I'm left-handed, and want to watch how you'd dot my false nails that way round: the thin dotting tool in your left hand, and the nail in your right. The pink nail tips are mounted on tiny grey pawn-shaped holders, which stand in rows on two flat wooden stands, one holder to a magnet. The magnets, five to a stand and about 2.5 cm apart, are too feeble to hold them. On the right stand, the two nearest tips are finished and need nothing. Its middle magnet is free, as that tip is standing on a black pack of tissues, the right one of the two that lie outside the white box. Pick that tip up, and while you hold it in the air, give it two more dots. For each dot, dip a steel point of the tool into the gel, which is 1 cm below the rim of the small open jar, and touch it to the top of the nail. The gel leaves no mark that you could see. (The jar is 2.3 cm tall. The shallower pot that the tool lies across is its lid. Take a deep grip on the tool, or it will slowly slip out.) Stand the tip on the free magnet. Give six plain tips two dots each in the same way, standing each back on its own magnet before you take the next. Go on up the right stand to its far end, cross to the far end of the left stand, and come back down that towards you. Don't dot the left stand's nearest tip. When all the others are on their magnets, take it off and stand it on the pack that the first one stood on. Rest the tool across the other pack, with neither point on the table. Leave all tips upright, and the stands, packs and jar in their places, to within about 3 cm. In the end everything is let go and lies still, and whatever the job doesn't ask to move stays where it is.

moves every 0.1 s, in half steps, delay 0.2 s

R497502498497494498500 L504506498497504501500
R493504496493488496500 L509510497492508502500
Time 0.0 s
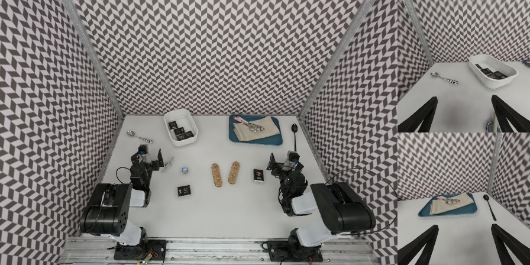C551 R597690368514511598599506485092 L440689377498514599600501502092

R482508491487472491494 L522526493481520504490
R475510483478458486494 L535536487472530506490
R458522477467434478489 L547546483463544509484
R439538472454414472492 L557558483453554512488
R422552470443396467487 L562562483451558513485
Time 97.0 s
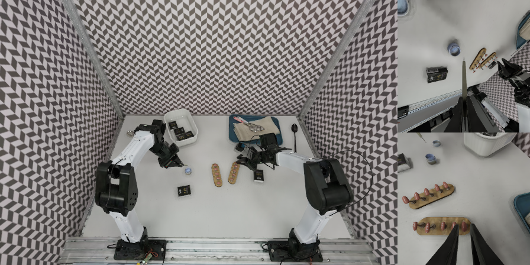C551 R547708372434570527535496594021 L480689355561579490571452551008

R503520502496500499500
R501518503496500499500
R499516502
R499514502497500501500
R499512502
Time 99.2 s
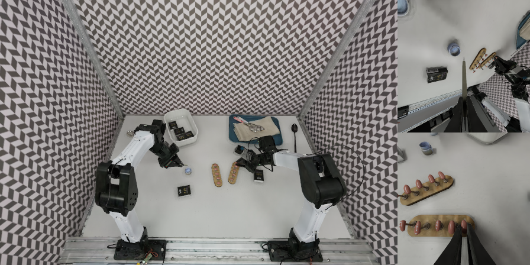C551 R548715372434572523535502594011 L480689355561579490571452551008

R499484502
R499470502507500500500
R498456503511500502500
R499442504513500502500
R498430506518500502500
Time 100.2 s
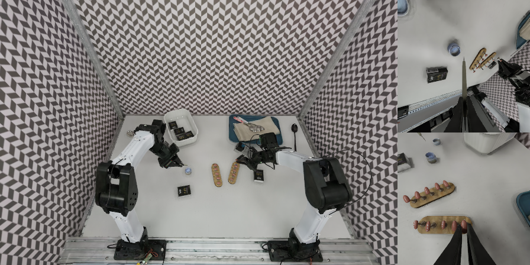C551 R546707372433570525533499594011 L480689355561579490571452551008

R376472470501472513500 L500512500494498501493
R370480472500470514500 L500522500492500502493
R368488470497470515500 L500532500489500502493
R372490468497472515500 L500542500486500503493
R376486470498472513500 L500550500483500503493
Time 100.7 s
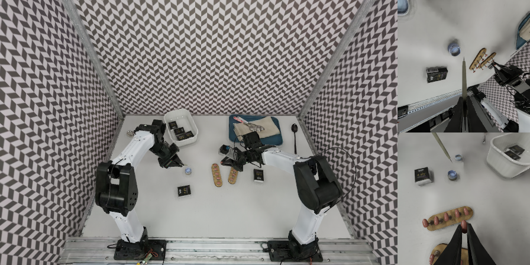C551 R522705365426567510513500599011 L480689355560579490571452552008

R387484475500476514500 L500548500483500503493
R399486479500478514500 L500544500484500502493
R426502482499484512500 L498538499486500503493
R441514487499488509500 L498532499489500502493
R463516495500494507500 L501528498492500502493
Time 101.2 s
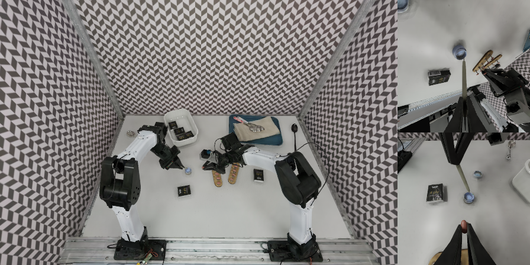C551 R502706360422563495495502600011 L480695355559579484572457555008

R474510500502498508500 L501526498492500502493
R482496502504500508500 L500524500492500502493
R483488501504500508500 L498524499492500502493
R485490497503498507500 L498522499493500503493
R488492497 L500518500
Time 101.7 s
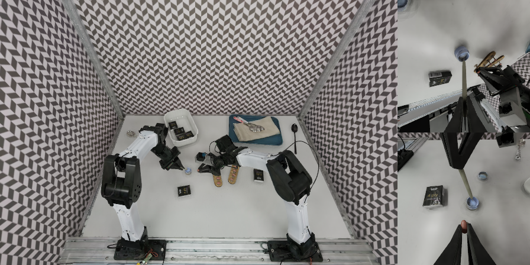C551 R498710360422562493493503600011 L480697355559579482572459556008

R489492495 L498518499
R488492497 L498518499
R489494495 L498516499
R492496494 L498510499
R497500498 L498506499
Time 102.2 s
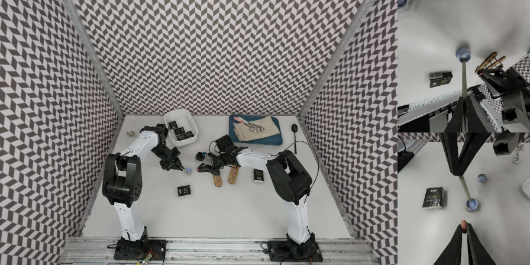C551 R497709359421561493493502600011 L480699355559578480572460557008

L498504499
R503502499 L498504499
R503504499 L497504501
R503504499 L497504501
R503504499 L498504499
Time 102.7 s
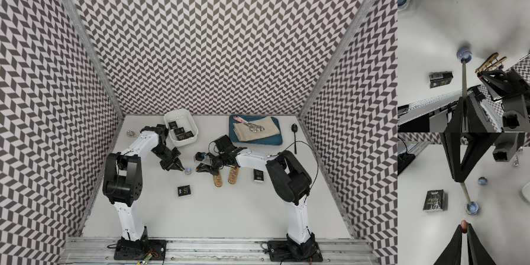C551 R497709359420560493492501600011 L480699355559578480572460557008

R503504499
R503502499
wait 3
L499492502503500499493
R503502499 L499482502508500498493
R504502501 L502464501514500497493
R504502501 L503448499519502496493
R504500501 L512430496524504497493
L522416493529508493493
L535418483527512492493
R502496501 L548426474523518491493
R502496501 L549446473516518491493
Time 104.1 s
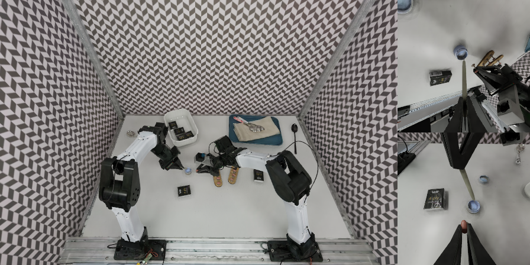C551 R497709359421560493492502600011 L481692354558580487573455551008

L547460473510516492493
L535468480507512493493
L529472485506510492493
L518472491506506492493
L513474494504504493493
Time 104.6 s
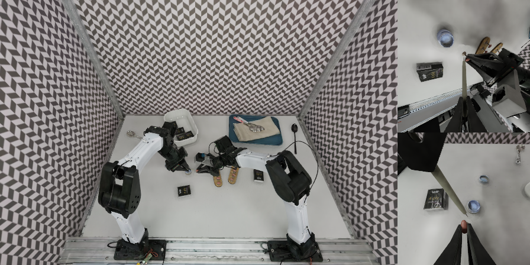C551 R497709358421560493492502600011 L488690350557580483578454543008

L512474496504504493493
L512474496504504493493
L511474498504502493493
L509474497504502493493
L509474497504502493493
L508474498504502493493
L507474500504502493493
L506480502504500493493
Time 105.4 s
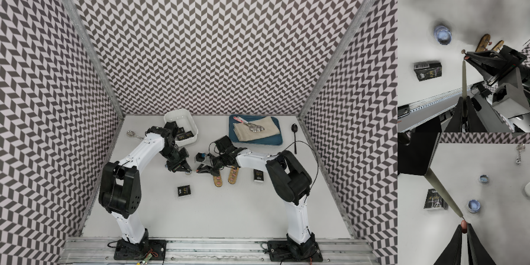C551 R497709358421560492492502600011 L489689349557580482578454542008

L505486503504500493493
L503494502
hold
L501504503
L498504503
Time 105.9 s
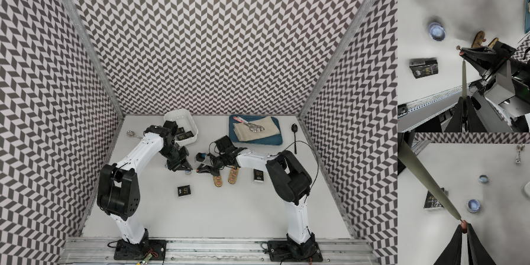C551 R497709359421560492492502600011 L490686349560579484577450541008

L498504503
L499504502
L499504502
L497504501
L498504499
L498504499
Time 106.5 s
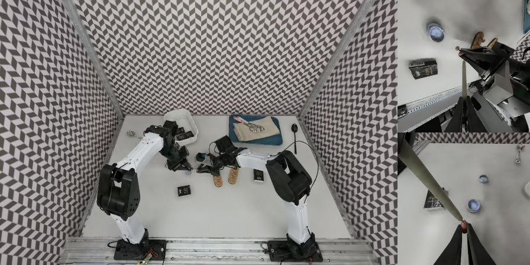C551 R497709359421560492492502600011 L490686349560579485576449540008

L498508499
L501512498496502502493
L501516498
L499520497493502503493
L499522497492502504493
L499524497492500504493
L499522497492500504493
L499518497493500503493
L499518497493500503493
L499518497493500503493
L499518497493500503493
L499516497493500503493
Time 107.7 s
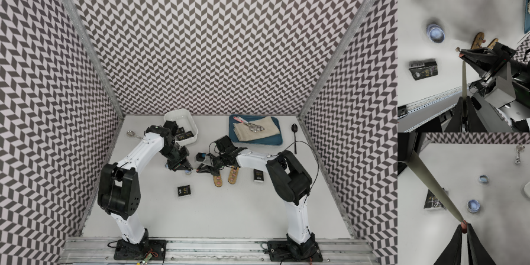C551 R497709359420560493492502600011 L490687349560579484577450540008

L499510497
L499506497
L499504497
L499504497
L499504497
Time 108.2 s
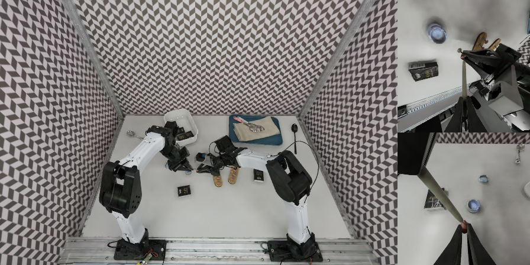C551 R497709358421560492492503600011 L491689349559579482577451541008

L499504497
L499504497
L499504497
L498502496
L499502497
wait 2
L501492496502502501493
L503484492506502499493
L498478496508500498493
L490472501510498499493
L473474511508492498493
L460478524507486500493
L451486530504482501493
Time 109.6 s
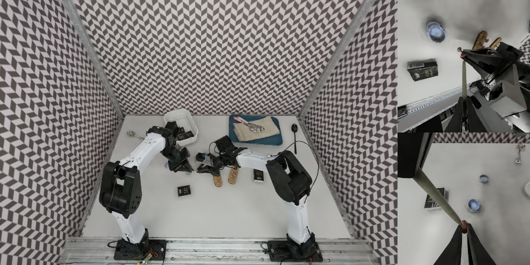C551 R497709359420560493492502600011 L491689349559579482577451541008

L445494536503480502493
R501502496 L449502538503482502493
R501502496 L460508531499484502493
R501502496 L477516521497490501493
L488518514494496501493
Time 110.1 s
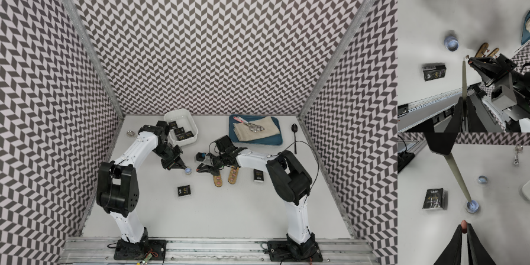C551 R497709359420560493492501600011 L482690353560579487573454551008

R502502497 L495518511496498499493
L497518512496498499493
L497516512496498499493
L497516512496498499493
L497512512
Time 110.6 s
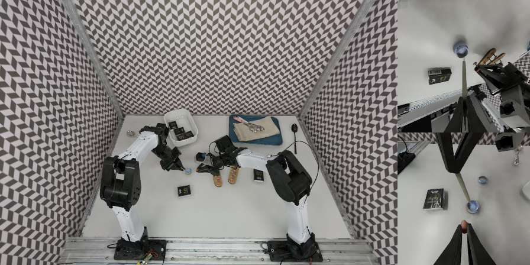C551 R497709359420560493492501600011 L481696354558579481573459555008

L497508512498498499493
L497502512
L497506512
L495504511
L495504511
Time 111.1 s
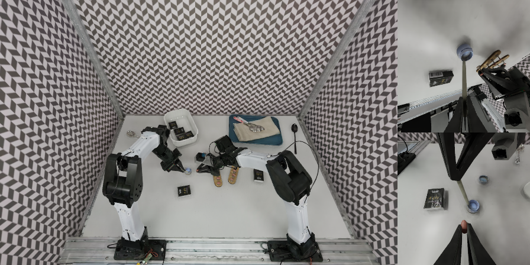C551 R497709359420560493492502600011 L481699353558578479573461556008

L495504511
L495504511
L495504511
L495504511
L496504509
L496504509
L497504508
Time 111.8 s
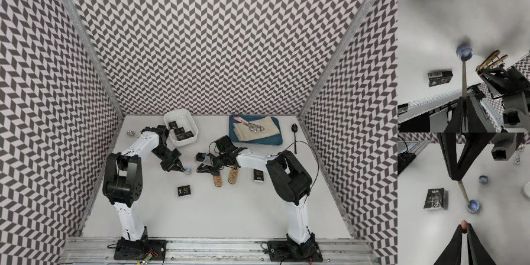C551 R497709359420560493492502600011 L481699354560577479572460558008

L497504508
L497504508
L497502508
L497502505
L498502503
L496502502
hold
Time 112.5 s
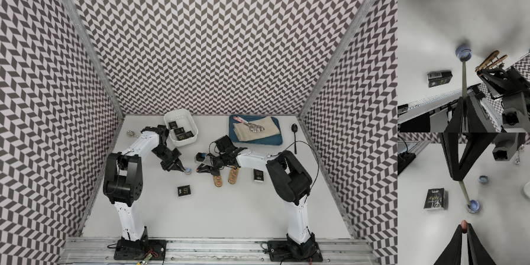C551 R497709359420560493492502600011 L481699355560577479572460557008

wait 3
L497490501503500502493
L497478501506500502493
L500462500513500499493
L503446499518500498493
L513430492522504495493
L527414482524506489493
L544410469520510484493
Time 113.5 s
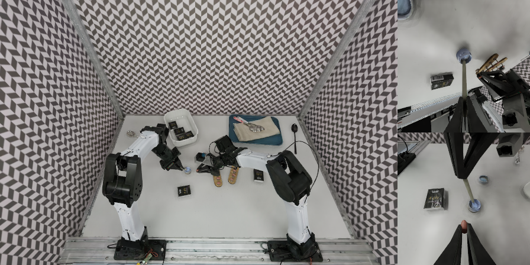C551 R497709359420560493492502600011 L479698356555582484574460554008

L559414458517516482493
L564434454508518481493
L560448453502516482493
L548458460498512482493
L540462464497510483493
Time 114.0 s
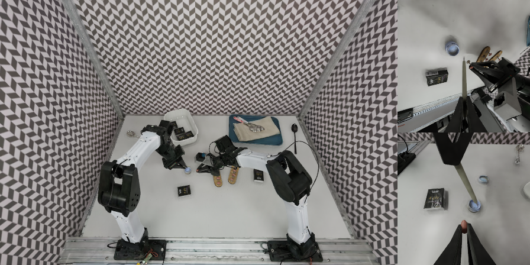C551 R497709359420560493492502600011 L485691353554583488579455542008

L532464471497506483493
L528464473497504483493
L524464475497502483493
L524464475497502483493
L524464475496502485493
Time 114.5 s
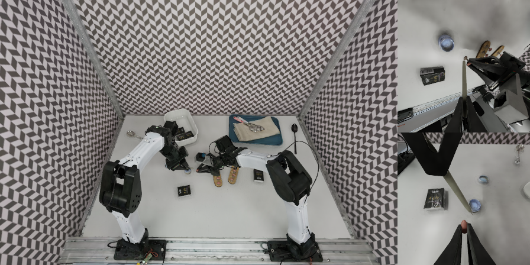C551 R497709359420560493492502600011 L487691352554583486580455540008

L522464474494502484493
L521466476494502484493
L516468479496500485493
L513476484496500488493
L509486489496500492493
L506498494
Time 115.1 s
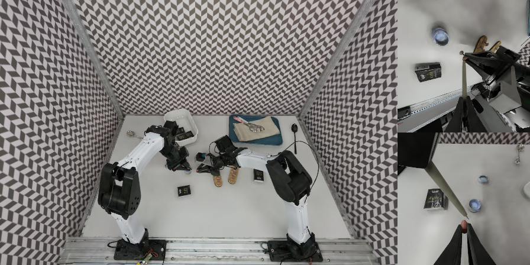C551 R497709359420560493492502600011 L490687350558580485578451539008

L503502499
L501504503
L499506502
L498506503
L498506503
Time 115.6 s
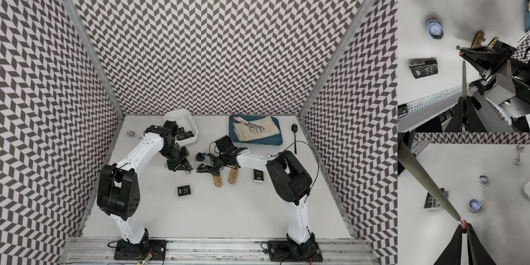C551 R497709359420560493492502600011 L490686349560579484577450540008

L498506503
L498506503
L498506503
L498504503
L501504503
L499504502
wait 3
L498504503
L497508505
L497512505499500502493
L498516503496500502493
L499514502
L499512502
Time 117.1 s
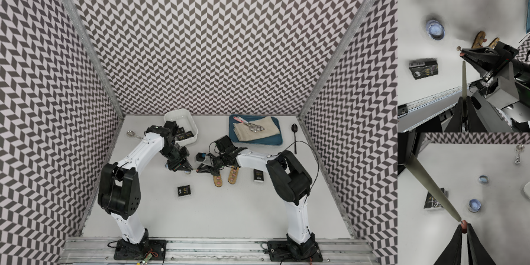C551 R497709359420560493492502600011 L491688349559579482577451541008

L499506502
L499506502
L497506501
L497506501
L498506499
